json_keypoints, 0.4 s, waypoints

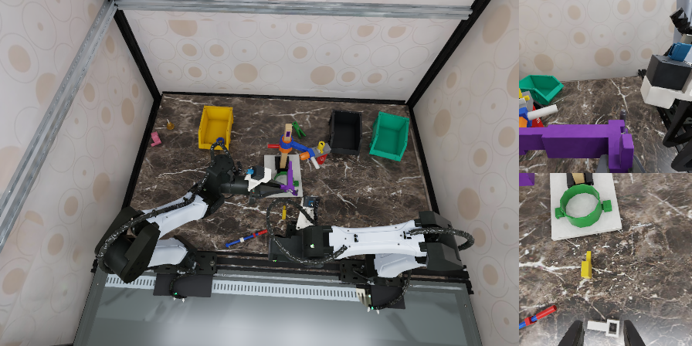R 113 -57 141, 65 4 -76, -6 -99 -10, 30. L 191 10 228, 1 -99 -10, -100 0 -7, 14. Camera -156 48 978, 46 3 -89, 5 -100 0
{"right": {"points": [34.3, -61.1, 232.0, 114.0, -32.2, 143.6, 111.1, -81.6, 138.8]}, "left": {"points": [190.2, 129.0, 240.1, 174.7, 9.6, 226.7, 208.2, 9.7, 229.1]}}

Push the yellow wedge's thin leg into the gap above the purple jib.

{"right": {"points": [26.3, -21.2, 175.8, 112.2, 2.8, 91.7, 109.7, -47.5, 89.8]}, "left": {"points": [233.8, 129.1, 249.0, 230.0, 8.8, 247.1, 250.0, 9.8, 247.5]}}
